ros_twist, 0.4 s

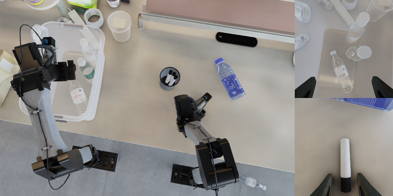R 322 -199 13, 58 -40 -71, -58 -81 -2, 42. L 313 363 265, 51 4 -86, 19 -98 6, 92. Camera 60 -4 1064, 24 4 -97, 17 -98 0

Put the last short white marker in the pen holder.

right_twist: {linear: {x: 0.001, y: 0.000, z: 0.002}, angular: {x: -0.01, y: 0.00, z: 0.00}}
right_gripper: {position: 0.000}
left_twist: {linear: {x: 0.000, y: 0.000, z: 0.000}, angular: {x: 0.00, y: 0.00, z: 0.00}}
left_gripper: {position: 0.092}
